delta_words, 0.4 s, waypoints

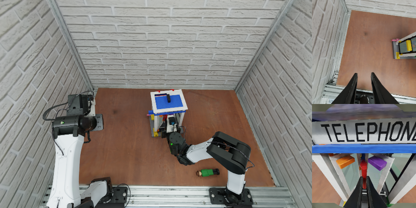R 69 746 471, -19 8 98, 98 3 19, 7. L -268 606 371, -7 84 54, 99 -1 13, 28. Camera 897, 1 78 62, 100 -1 0

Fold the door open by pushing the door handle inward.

R left 10 down 14 away 3 tipnear 1 cw 3 tipright 2 open 1 L right 0 tipaway 0 close 1
